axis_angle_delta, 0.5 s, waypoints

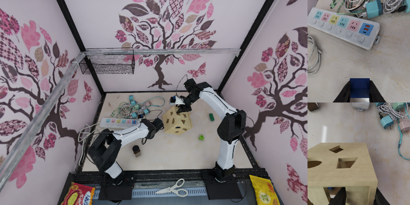R 372 -84 203, 2 51 -86, 100 5 5, 40. L 265 185 109, 48 43 -76, 34 -89 -29, 28. Camera -139 85 884, 65 -1 -76, -2 -100 -1

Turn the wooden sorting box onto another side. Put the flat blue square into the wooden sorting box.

right position: -4.4 2.8 -2.5; rotation: -0.94 -0.05 0.33 22.7; gripper: 0.0
left position: 0.5 0.3 0.7; rotation: -0.05 -0.96 0.29 3.0; gripper: 0.0
